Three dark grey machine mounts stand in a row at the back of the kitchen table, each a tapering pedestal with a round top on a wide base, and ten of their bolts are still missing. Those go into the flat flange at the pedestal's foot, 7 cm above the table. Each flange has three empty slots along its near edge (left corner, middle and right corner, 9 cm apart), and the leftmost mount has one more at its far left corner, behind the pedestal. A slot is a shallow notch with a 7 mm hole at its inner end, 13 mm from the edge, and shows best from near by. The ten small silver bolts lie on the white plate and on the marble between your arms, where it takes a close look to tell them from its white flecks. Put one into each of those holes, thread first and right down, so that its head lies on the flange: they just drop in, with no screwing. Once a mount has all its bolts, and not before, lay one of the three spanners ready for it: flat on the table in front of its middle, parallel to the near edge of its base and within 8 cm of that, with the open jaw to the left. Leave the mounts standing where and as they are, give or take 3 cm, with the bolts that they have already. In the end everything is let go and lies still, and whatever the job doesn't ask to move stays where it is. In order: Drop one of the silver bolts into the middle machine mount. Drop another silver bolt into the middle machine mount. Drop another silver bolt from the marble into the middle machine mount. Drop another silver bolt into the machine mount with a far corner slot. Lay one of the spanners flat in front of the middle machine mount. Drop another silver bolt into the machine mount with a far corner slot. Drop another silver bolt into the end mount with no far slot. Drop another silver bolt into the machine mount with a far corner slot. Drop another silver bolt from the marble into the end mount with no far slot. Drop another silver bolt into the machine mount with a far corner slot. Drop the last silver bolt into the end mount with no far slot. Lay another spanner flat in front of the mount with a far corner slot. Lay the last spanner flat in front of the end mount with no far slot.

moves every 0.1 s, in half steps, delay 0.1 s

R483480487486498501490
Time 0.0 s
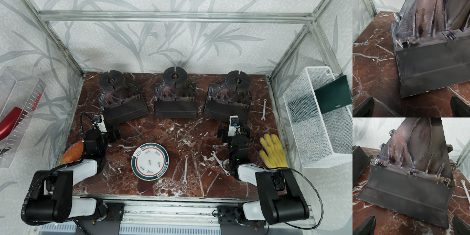C565 R561709338511530595598482494093 L408716339488548587599500514094

R464462471470498502490
R439452461464496503485
R429462458460498503490
R446514452452504498494
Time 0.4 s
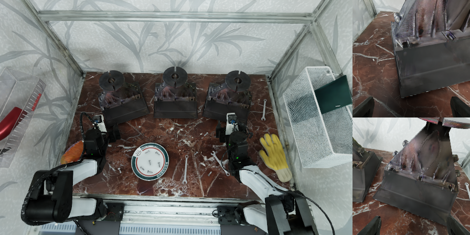C565 R551697336504537593599485502075 L408716339488548587599500514094

R452548444446506494489
R452542442450508494490
R444520448458508497495
R439508453464508497490
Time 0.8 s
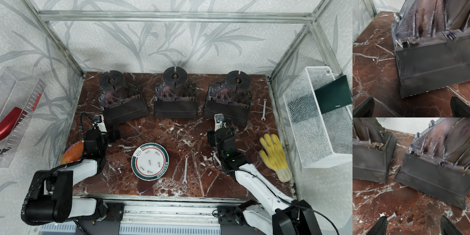C565 R539702329502558581598484509065 L408716339488548587599500514094

R441514453464510497490
R442522449462510495494
R467520461470512494500
R467516463472510494489
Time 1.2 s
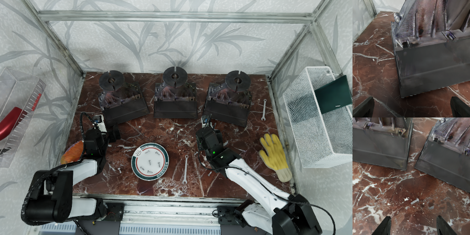C565 R526703323501571571598487513055 L408716339488548587599500514094

R461514463472510494490
R441514459470508496495
R454510466478506496500
R459514465476508496490
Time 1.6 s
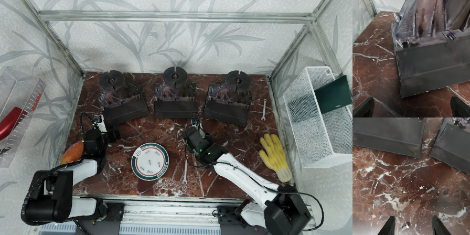C565 R516705318501579561598488514045 L408716339488548587599500514094

R455516460474506496490
R433516459470504498494
R447514464474502498500
R451518460472504498493
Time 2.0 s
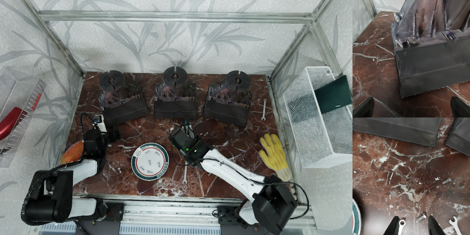C565 R506707314502586552598489515035 L408716339488548587599500514094

R449520458470504496493
R431522453466500495500
R451520460472500496500
R455522458470502496500
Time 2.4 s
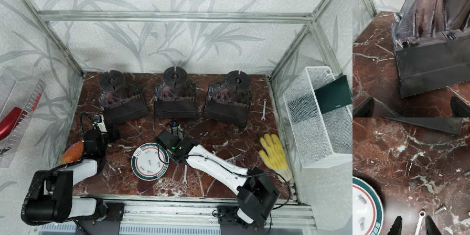C565 R495710310501591541598492517028 L408716339488548587599500514094

R455524456468502496500
R437524455466500495500
R434532449462498495500
R444534450462498495500
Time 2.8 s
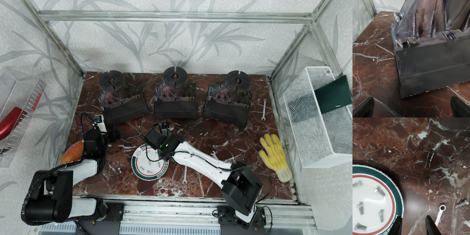C565 R485714306500596528598495519028 L408716339488548587599500514094

R457530453464500495500
R473524458470500494500
R483520463473500492500
R486520467475500492500
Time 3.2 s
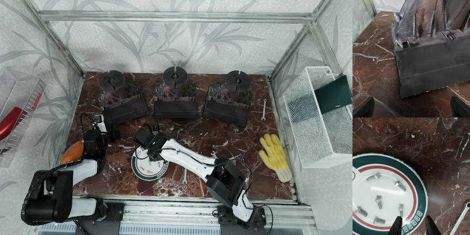C565 R477718302498599515598499520028 L408716339488548587599500514094

R490522471477500492500
R494522471481498493500
R498520474483498493500
R498516476485498493500
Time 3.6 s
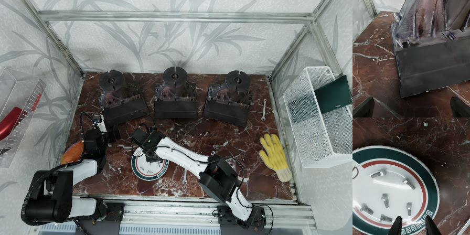C565 R474721300498600507598500520028 L408716339488548587599500514094

R496514478485498493500
R496514480485498493500
R500512480486498493500
R504510480489498491500
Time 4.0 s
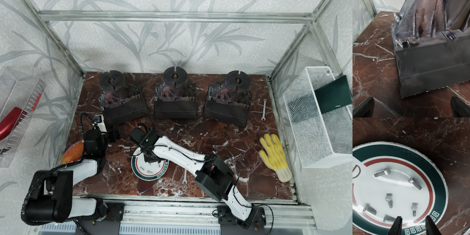C565 R472722300497600503598502520028 L408716339488548587599500514094

R509506483491498491500
R509504485493498491500
R509504485495498492500
R509504485495498492500
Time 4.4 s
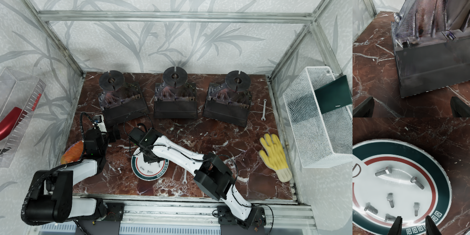C565 R472722299498600501598502520028 L408716339488548587599500514094

R509506489494498494500
R507504490496498496500
R504502496
hold
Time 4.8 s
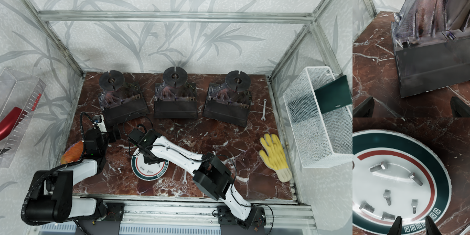C565 R473723297501600499598499520028 L408716339488548587599500514094

hold
hold
hold
R500516498500500500495
R500530496500500500495
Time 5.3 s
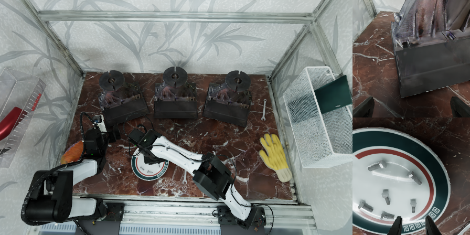C565 R473723297501600498598499520026 L408716339488548587599500514094

R500538494
R502536494
R500534496
R498530500
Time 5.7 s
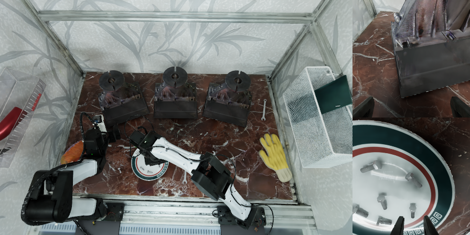C565 R473727297502600498598499521024 L408716339488548587599500514094

R500530500
R500526500
R500526500
R500528498
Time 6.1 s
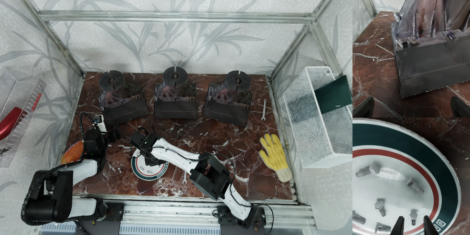C565 R473729297501600498598499521024 L408716339488548587599500514094

R502530498
R504526498
R502520498
R502514498
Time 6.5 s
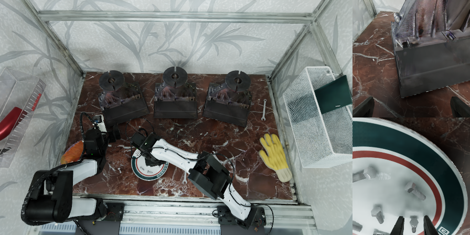C565 R473732297501600498598499521024 L408716339488548587599500514094

R502512498
R504512498
R504512496
R504508498
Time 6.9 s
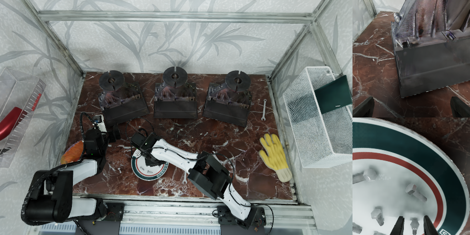C565 R473732297501600499598499521024 L408716339488548587599500514094

R502506498
R504506498
R504504498
R504504498
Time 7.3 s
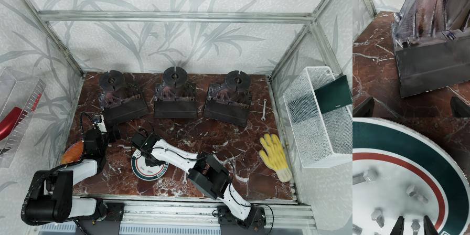C565 R473732297500600499598500521024 L408716339488548587599500514094

R504504498
R504504498
R504504498
R504504498
R504504498
R504504498
R502504500500500498490
R500504500500500498490
R500504502500500498480
R500504502500500498485
R500504500500500498491
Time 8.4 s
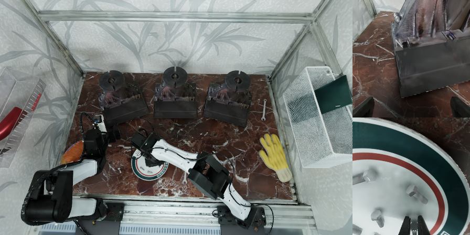C565 R473732297500600499598500521010 L408716339488548587599500514094

R500504500500500498491
R500504500500500498491
R500504500
hold
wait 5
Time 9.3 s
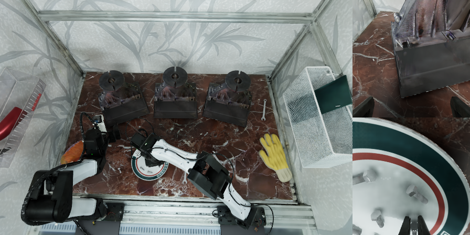C565 R473732297501600499598499521010 L408716339488548587599500514094

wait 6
R500484500
R500464500
R500446500
R500428500
R499416510517500509491 L503488492488492493488
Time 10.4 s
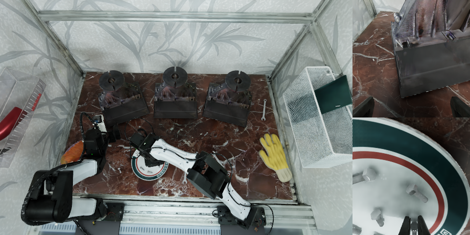C565 R473731297503600498598497521010 L408716339488548587599500514094

R503414518533498515491 L505474484475482486488
R509404537549496520491 L515458467465474481482
R501384562560494529491 L526454450461470479489
R495374594566494535491 L534488420452468478483
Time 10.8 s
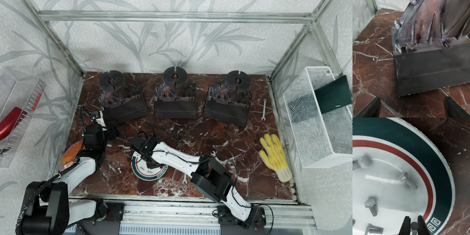C565 R476727297503600510597495523010 L412706339487554583598493520073

R496378610566494535491 L536520400443466480488
R497398596554494528491 L521532409449468486493
R504404603550496526491 L521526409455468489488
R506404605550494526491 L525518412461468489489
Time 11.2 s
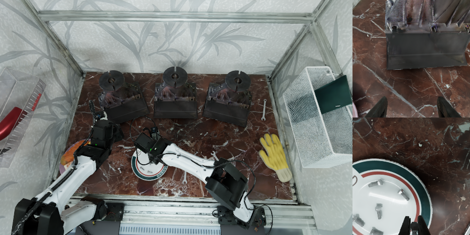C565 R476720307493595531597498526010 L421708329486573567594489531056

R508400601550494526491 L528508418467470489494
R508394607554494528491 L532506420469470490489
R506388611556494528491 L530508422471468492489
R505388613556494528491 L530512422471468492494
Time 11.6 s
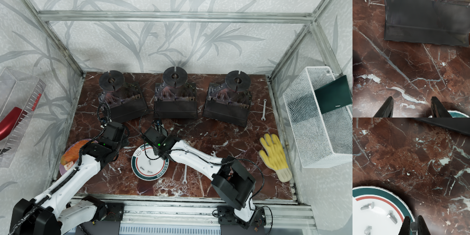C565 R480717319487589545596500528010 L430709318487583554590487542041

R507388617556494528491 L530518424468468494489
R507388617558492528491 L526524426466468493489
R507386613558492528491 L528524428468470494494
R507384615560492529491 L529524430469472492500
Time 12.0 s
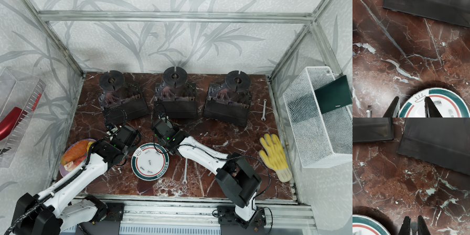C565 R483716333481579558595500531010 L438711310487590541584488553030

R499384588550494528491 L516518447474478494500
R497384590552492528491 L516518449474478494500
R498392584550492526491 L518518449474480494500
R503400594556490528491 L524522446471480492500
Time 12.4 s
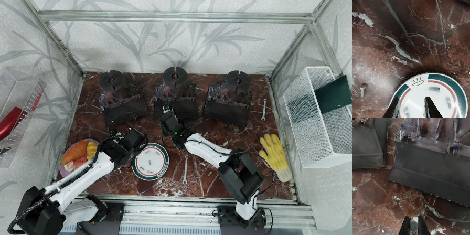C565 R486711345475567570595501532010 L443714304490594531578488561030

R508410603560490529491 L528526442469478492500
R507420591554492526491 L518522451472480494500
R505428587558490524491 L518522453470480494500
R500422580562488527491 L513520457471480492500
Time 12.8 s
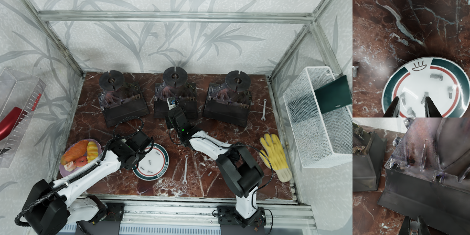C565 R490711358471553580594501533010 L448718298494598520572491568030

R495416566556488526491 L509518463474484494500
R496418558560488527491 L505518466474486496500
R500412552564490527491 L500516470476486496500
R501410544560490525491 L496514474478488498500
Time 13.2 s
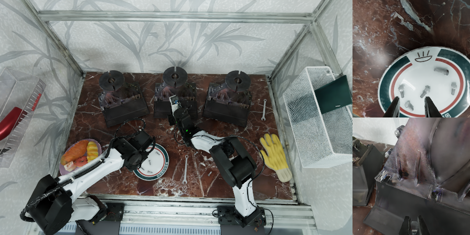C565 R490714365464535586593502538010 L451721295498599510568494573030

R503416538547492520491 L492508477482490501500
R502408532539494517491 L489506481486492501500
R502404532533494517491 L487504483486494503500
R502410532529496514491 L487504485488494503500
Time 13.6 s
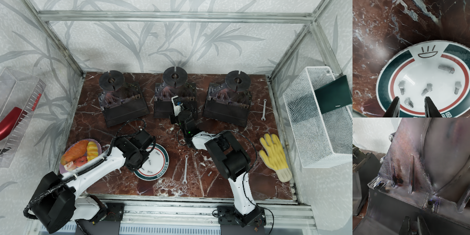C565 R490715368462526589592501539010 L452722294501600506565495576030

R501416534525496512491 L487504485488494505500
R503418534523496512491 L487504485488494505500
R504420532523496512491 L487504485488494505500
R504420528523498510491 L485502485490494505500
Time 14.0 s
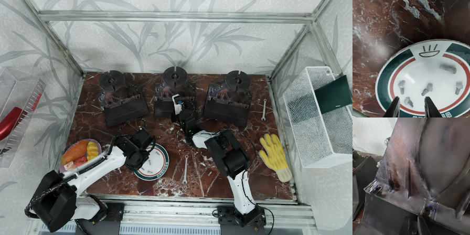C565 R491715370461524589592502540010 L453723294502600504564496577030

R502420526523498510491 L485500487492496505500
R504422524521500510491 L485500487492496505500
R504422524521500510491 L485500487492496505500
R504422524521500510491 L487500487492498505500
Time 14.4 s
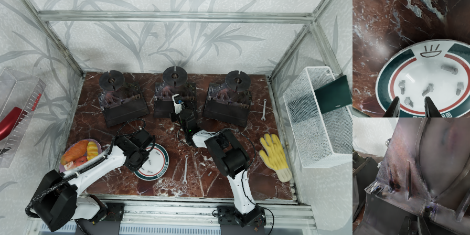C565 R491715371460524589591502541010 L452723294502600502563497577030

R504422524521500510491 L489500489494498506500
R504426520519500509491 L492500493
R503444510515500507491 L496500496
R500464500510498505491
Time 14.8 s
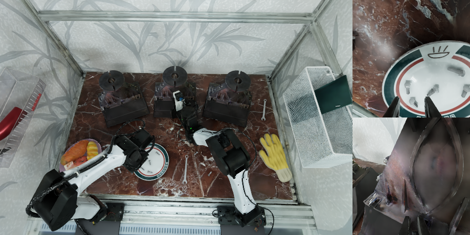C565 R491710374460518590591502541010 L451723292500600499563501578030

R498466500508498505491
R498466500508500505491
R500470500508500505491
R500476498
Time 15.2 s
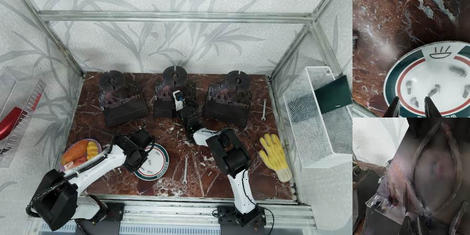C565 R491708374459515590591502541010 L451723292499600499562501578030

R500482498
hold
R502516496494500496491
R500524496492500495491
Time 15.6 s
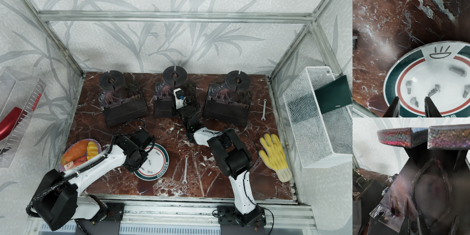C565 R491702374459510590591502541010 L451723292499600499562501578030

R500526496492500495491
R500526496492500495491
R500522496492500495491
R500520498494500498491
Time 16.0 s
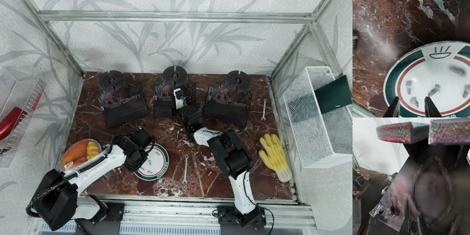C565 R491704374459512590591502541010 L451723292499600499562501578030

R500516498
R500510500
R500508498
R500506500
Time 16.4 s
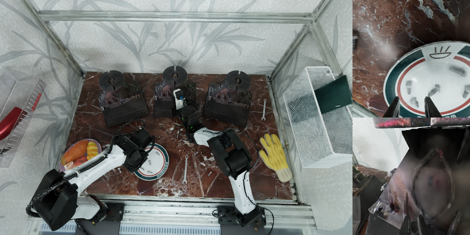C565 R491705374459513590591502541010 L451723292499600499562501578030

R500506500
hold
hold
R505500508 L500516494502500500493
R507500515 L501526488500500500493
